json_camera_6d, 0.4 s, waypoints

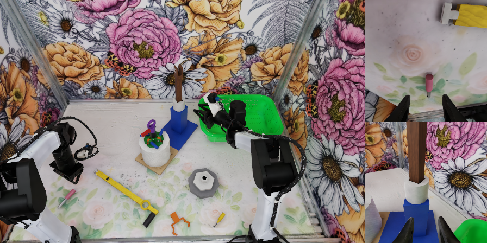R 68 -55 942, -78 -40 48, 61 -64 46, 33. L -433 223 864, -12 75 65, 88 38 -28, 43. Camera 876, 0 -65 -76
{"right": {"position": [0.068, -0.055, 0.942], "rotation": [-0.125, -0.652, -0.748, 0.612, -0.644, 0.459], "gripper": 0.033}, "left": {"position": [-0.433, 0.223, 0.864], "rotation": [0.459, -0.536, 0.709, 0.880, 0.385, -0.278], "gripper": 0.043}}

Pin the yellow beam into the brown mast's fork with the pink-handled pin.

{"right": {"position": [0.068, -0.055, 0.942], "rotation": [-0.125, -0.651, -0.749, 0.611, -0.645, 0.459], "gripper": 0.033}, "left": {"position": [-0.435, 0.239, 0.860], "rotation": [0.458, -0.477, 0.750, 0.880, 0.362, -0.308], "gripper": 0.044}}
